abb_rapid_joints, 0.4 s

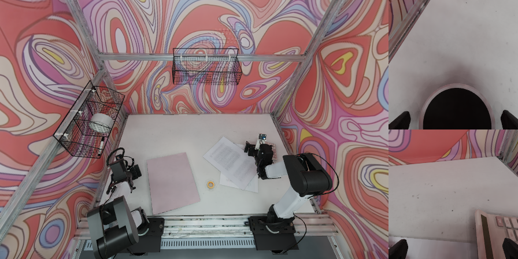R joints 4 100 26 54 12 4, 414 -313 83, 93 -15 -35, -16 -99 0, 96. L joints 25 67 18 1 1 0, 258 425 45, 60 28 -75, 42 -91 0, 92. Camera -115 72 873, 63 -2 -78, -2 -100 1
T_ROB_R: MoveAbsJ [3.7,99.7,25.6,53.6,11.9,4.0], vmax, fine, tool0;
T_ROB_R: g_MoveTo 96.0;
T_ROB_L: MoveAbsJ [25.2,66.9,18.3,0.6,0.5,0.3], vmax, fine, tool0;
T_ROB_L: g_MoveTo 91.9;

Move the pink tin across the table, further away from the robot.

T_ROB_L: MoveAbsJ [25.2,72.5,16.5,8.5,0.4,-0.1], vmax, fine, tool0;
T_ROB_L: g_MoveTo 91.5;
